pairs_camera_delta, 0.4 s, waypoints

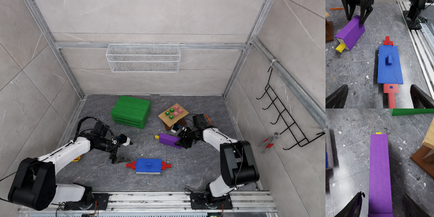R 91 185 900, -65 31 70, 33 -71 62, 57. L -176 226 797, 85 36 39, 0 73 -68, 91. Camera 877, 1 -65 -76

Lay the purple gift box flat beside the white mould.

R: position x=-2 y=+13 z=+13 rotation rx=+0.4 ry=-0.6 rz=-0.8 | L: position x=+31 y=-56 z=-12 rotation rx=-3.0 ry=-2.1 rz=+0.7 grip=+1
